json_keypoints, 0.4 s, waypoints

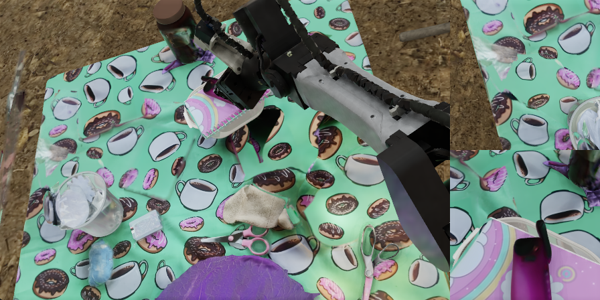R 459 62 136, 33 75 -58, 91 -42 -3, 54. L 278 449 310, 47 1 -88, -1 -100 -1, 93. Camera -1 -204 724, 45 35 -82, 17 -94 -30
{"right": {"points": [419.2, -27.5, 205.2, 424.8, 77.6, 136.6, 492.4, 46.4, 134.7]}, "left": {"points": [222.0, 447.9, 416.1, 277.8, 392.1, 309.4, 278.4, 505.3, 310.7]}}

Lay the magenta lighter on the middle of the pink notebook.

{"right": {"points": [403.9, -70.6, 252.5, 407.6, 33.2, 181.7, 476.1, 2.7, 180.2]}, "left": {"points": [221.9, 447.9, 416.1, 277.7, 392.1, 309.4, 278.3, 505.3, 310.7]}}
